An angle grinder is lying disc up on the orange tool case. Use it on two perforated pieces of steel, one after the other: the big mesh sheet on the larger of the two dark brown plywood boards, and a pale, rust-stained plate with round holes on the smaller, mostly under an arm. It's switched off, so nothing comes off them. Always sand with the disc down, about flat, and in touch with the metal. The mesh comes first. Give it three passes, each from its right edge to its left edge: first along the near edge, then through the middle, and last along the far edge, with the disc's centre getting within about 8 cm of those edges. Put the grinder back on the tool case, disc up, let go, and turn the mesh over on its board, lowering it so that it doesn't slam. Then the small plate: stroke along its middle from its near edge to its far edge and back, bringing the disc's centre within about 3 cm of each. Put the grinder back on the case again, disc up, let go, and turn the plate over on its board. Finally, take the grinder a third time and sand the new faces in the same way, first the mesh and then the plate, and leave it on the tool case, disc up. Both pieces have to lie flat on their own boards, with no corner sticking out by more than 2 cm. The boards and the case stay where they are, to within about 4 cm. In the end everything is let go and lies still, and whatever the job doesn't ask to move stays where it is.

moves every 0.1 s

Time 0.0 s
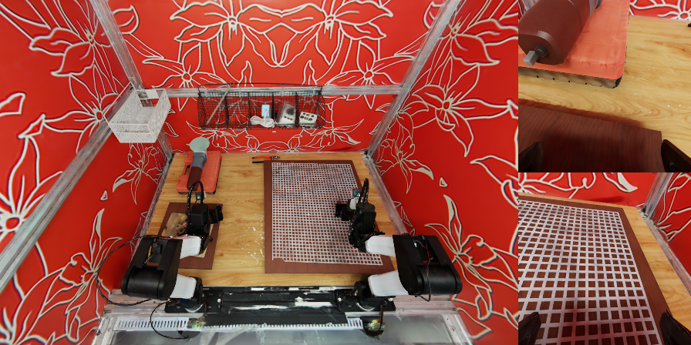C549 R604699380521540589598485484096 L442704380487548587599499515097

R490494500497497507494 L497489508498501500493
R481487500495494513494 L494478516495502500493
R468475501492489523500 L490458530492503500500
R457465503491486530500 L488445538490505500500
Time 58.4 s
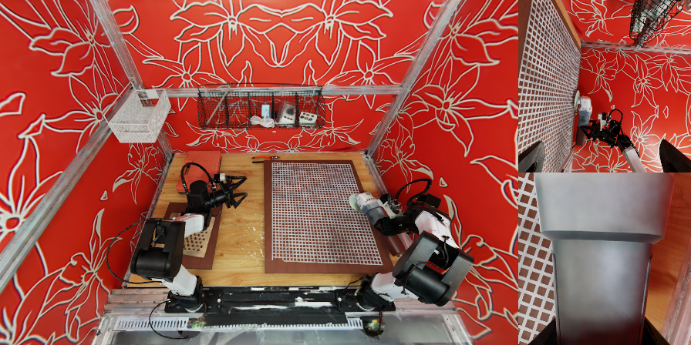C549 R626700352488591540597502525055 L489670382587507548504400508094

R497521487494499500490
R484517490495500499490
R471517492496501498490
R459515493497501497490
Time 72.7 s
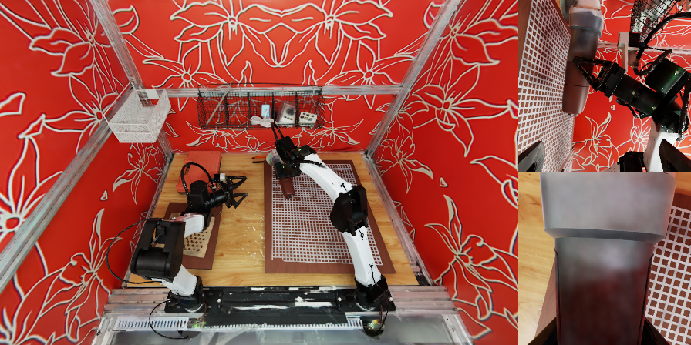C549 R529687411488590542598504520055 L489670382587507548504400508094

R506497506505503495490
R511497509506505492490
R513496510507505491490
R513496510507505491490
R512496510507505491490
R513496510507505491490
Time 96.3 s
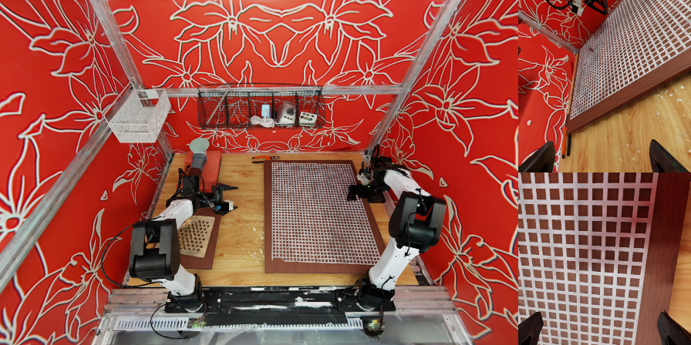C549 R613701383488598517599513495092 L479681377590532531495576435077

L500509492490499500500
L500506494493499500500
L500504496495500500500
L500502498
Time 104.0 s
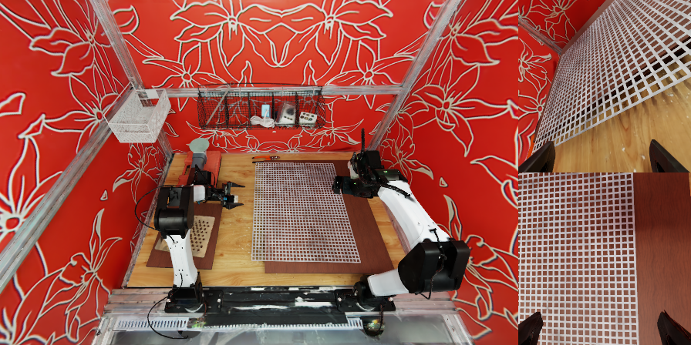C549 R588669377493585552599513492093 L485702393594531516490569428077

R513415463531502492500 L523514504519507500500
R514416466530502491500 L525512504522507500500
R514415469529502491500 L525511503524506500500
R515409470529503491500 L526509504525506500500
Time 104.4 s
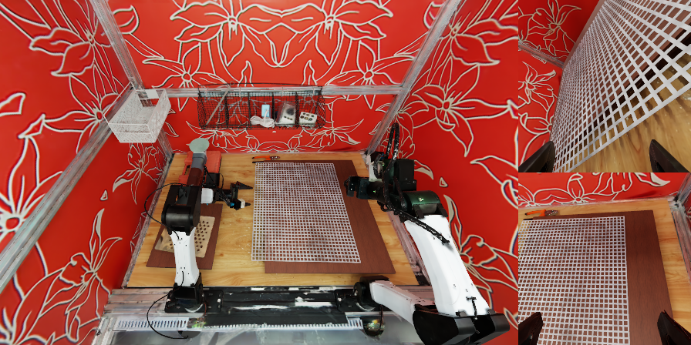C549 R589643364494564576599511498093 L494705394595527514485582445077

R514401471530503492500 L525505505525505500500
R514399470530504493500 L524503506526504500500
R514400469529504493500 L521503506523502500500
R514403468528504493500 L519504506521501500500
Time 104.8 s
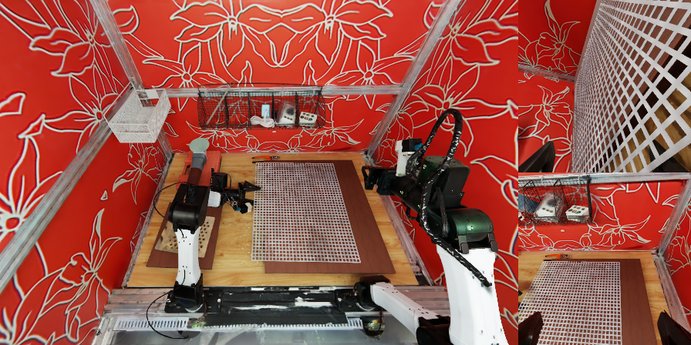C549 R590611354495537593600508502093 L502704395597522512483593467077

R514404468528504493500 L511504506515499501500
R513406468528505494500 L504504505509498501500
R512422474523505494500 L499504504505497501500
R511436482518505495500 L498505503503497502500
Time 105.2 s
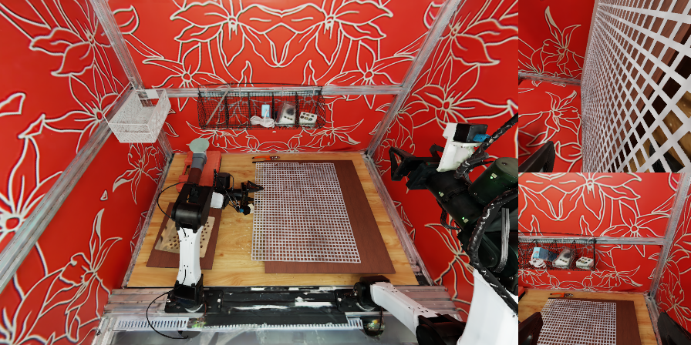C549 R591584344495510599600504504093 L505704395597520513484596476077

R511464493510505496500 L498505503502497502500
R510484500505505497500 L498505503501497502500
R508497504501504498500 L498505502500497501500
R506497503501504498500 L499505500
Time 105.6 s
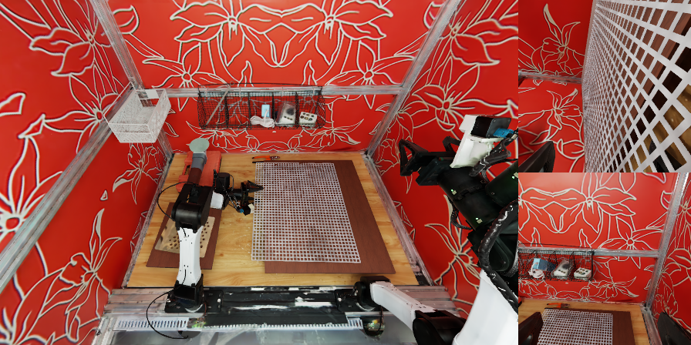C549 R593576341496503600600502503093 L504704396597520515483596478077

R506496502502504498500 L499505500
R507495502502504499500 L499503500
R507495502502504499500 L500502500
R505495502502503499500 L500502499
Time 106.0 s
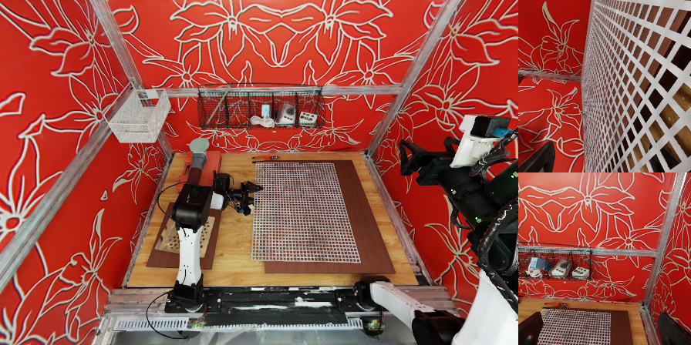C549 R593576342498503600600501502093 L504705396597521516483596479077

R503495502502502499500 L500502499
R503495500 L500502499
R502495499 L500502499
R501496499 L500502499
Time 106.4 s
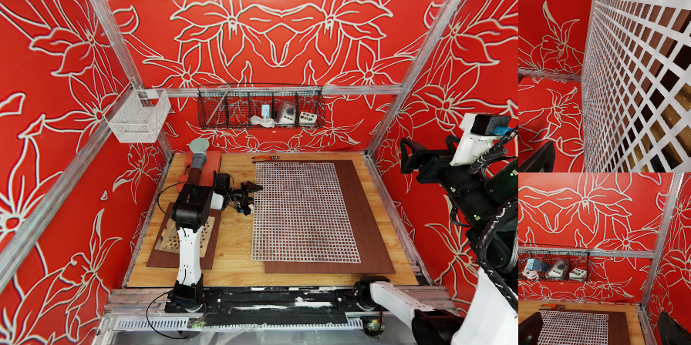C549 R594576342499502600600500501093 L504705396597520516483596478077

R500497499 L500502499
R500498499 L500502499
R500498499 L500502499
L500502499
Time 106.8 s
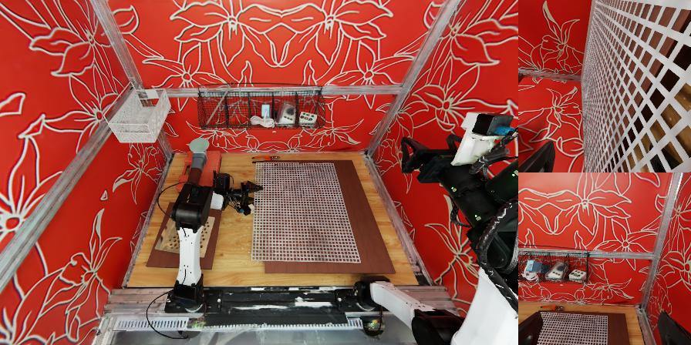C549 R594575342500501600600500500093 L504705396597520516483596478077

L500502499
L500502499
L500502499
L500502499
L500502499
L500502499
L500502499
L500502499499500501460
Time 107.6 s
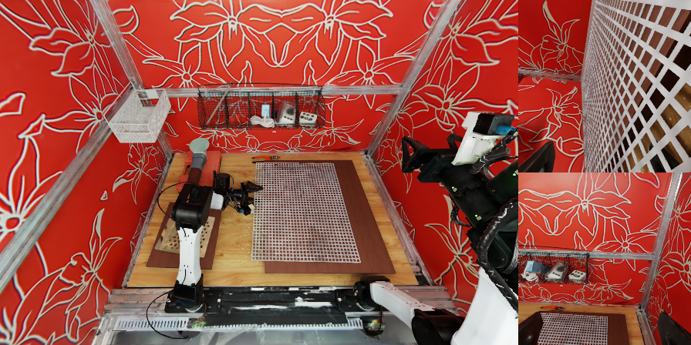C549 R594575342500501600600500500093 L504705396597521516483596477068

L500502499499500501460
L500498500501500500460
L501485503506501499461
L501485503507501499470
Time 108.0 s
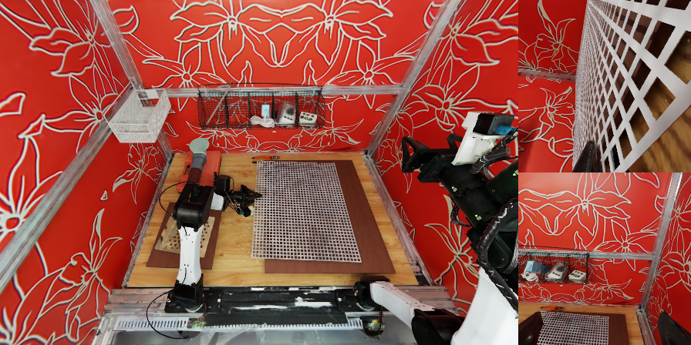C549 R594575342500501600600500500093 L504707396596521516482596478012

L501488502503500499487
L500495500496499500491
L500500499493499501493
L500504499492498501494
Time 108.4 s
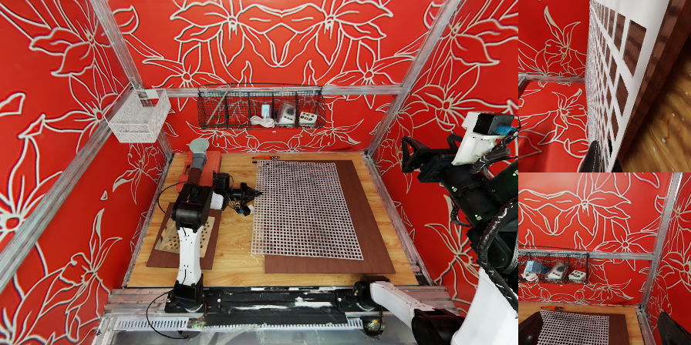C549 R594575342500501600600500500093 L504704397597519516483597484006

L500505499493498501494
L500506498493498501494
L500506498493498501494
L500506498494499501494
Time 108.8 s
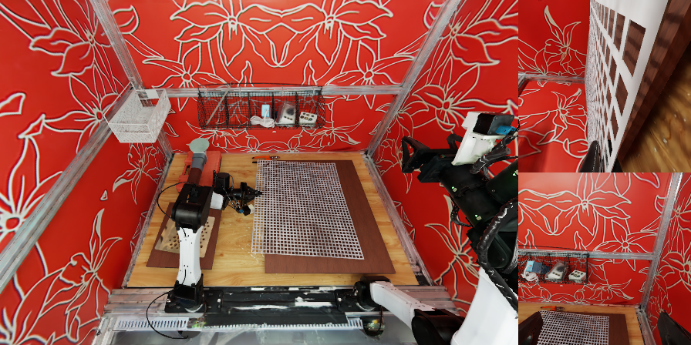C549 R594575342500501600600500500093 L504703396597519516483597483006

L501495498502501498494
L501485497510504496494
L501477497516506494494
L502471496522508493494
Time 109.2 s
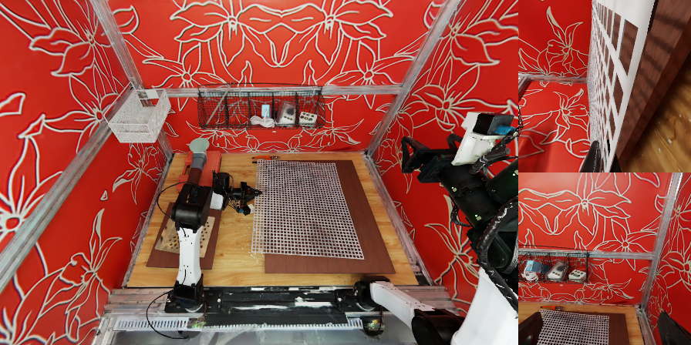C549 R594575342500502600600500500092 L504702397597517516485598486005

L501464495521508492495
L500461492519508491500
L500452490513507491500
L500440490508507490500
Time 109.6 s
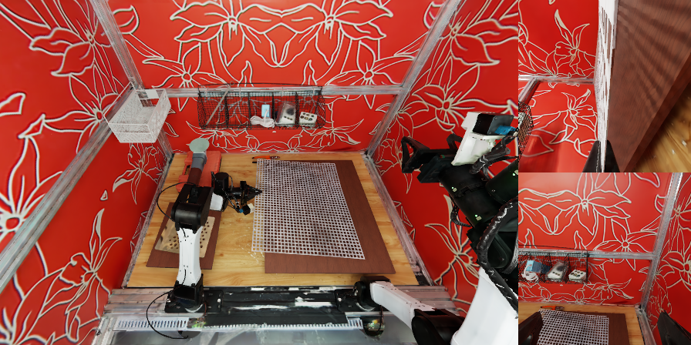C549 R594575342500502600600500500093 L505699396598514516488598487003

L501429490502507490500
L501426490497506490498
L501425490494506491498
L502424489494506492498
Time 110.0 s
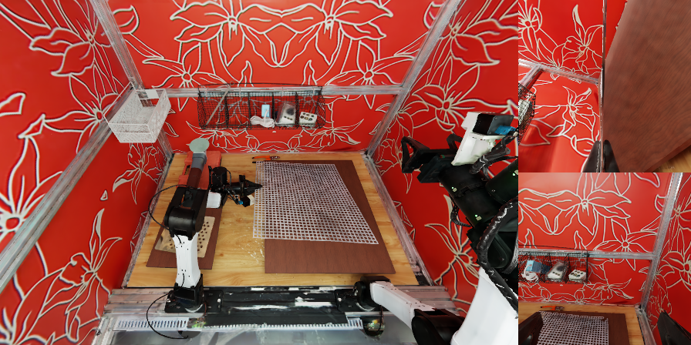C549 R594575342500502600600500500093 L505686395598512517494593465002

L504423489493506493498
L505420490494506493498
L507419489494507493498
L507420488494507493498
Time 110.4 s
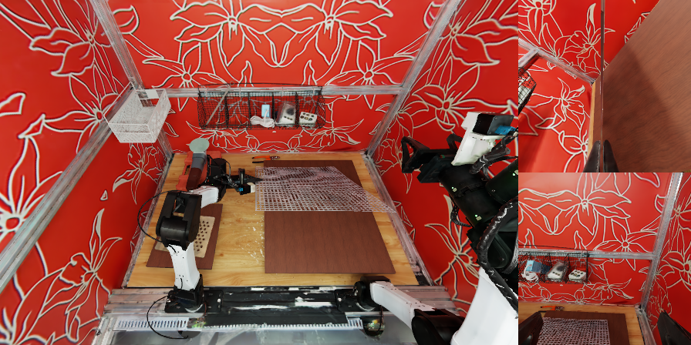C549 R594575342500502600600500500093 L505674394597515517498580440002

L508421486494508493498
L508422484494509493498
L508425481494509493498
L509426478494510492498
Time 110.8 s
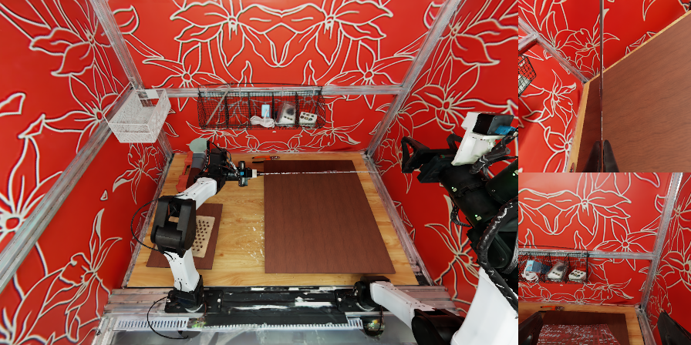C549 R594575342500502600600500500093 L507663394597519516501561421002

L509429473494510492498
L510431470494511491498
L510435465493511491498
L511437462493512490498
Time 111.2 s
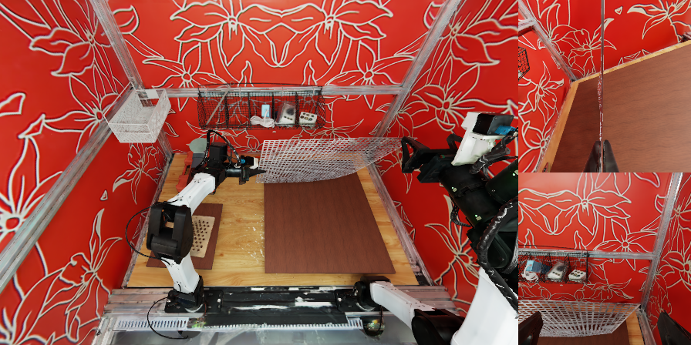C549 R594575342500502600600500500092 L508654389597522513504538408002

L511442458493512490498
L511445455493513490498
L511450453492513490498
L511454451492514489498
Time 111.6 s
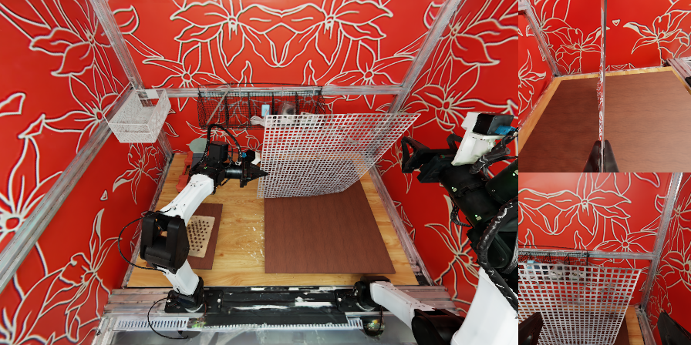C549 R594575342500502600600500500092 L510648380597524509506512401002

L511461450492515489498
L511466450492515488498
L511471452493516488498
L511474452493517488498
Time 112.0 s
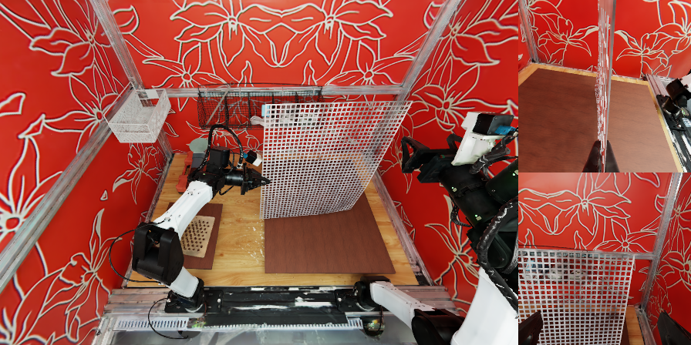C549 R594575342500502600600500500092 L512648369597524504508484402003

L512478455493518488498
L512482456493519487498
L512486459493520487498
L512488462494520486498
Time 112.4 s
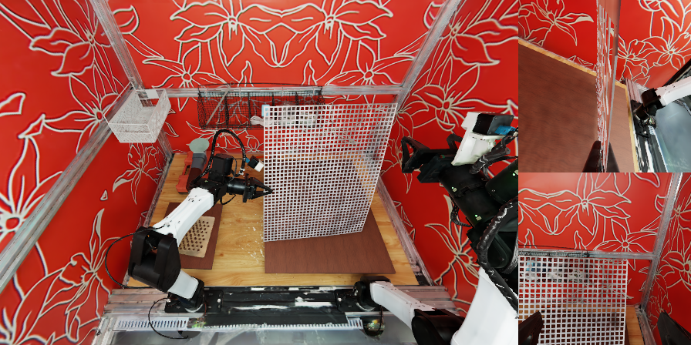C549 R594575342500502600600500500092 L513652361597523496507455411003

L512492469495521486498
L512494474497521486498
L512495488500520484498
L511495500503519482498
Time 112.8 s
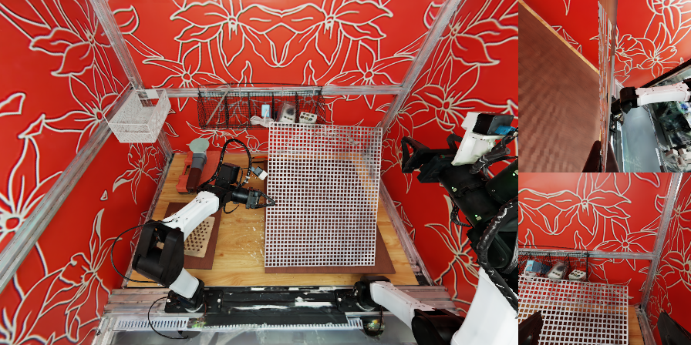C549 R594575342500502600600500500092 L516664356596523484508424435002

L510494512506517481498
L510490519511516479498
L508474516522515475498
L508467521526514473498
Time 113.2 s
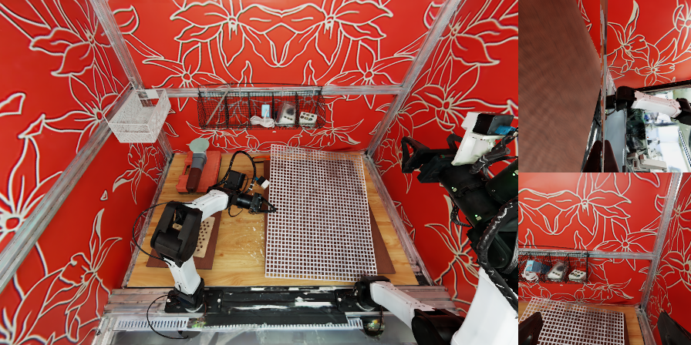C549 R594575342500502600600500500092 L518679358595524478516407467002

L509465526529514471498
L508461523533515470498
L508467524530514471498
L506470526529513472498
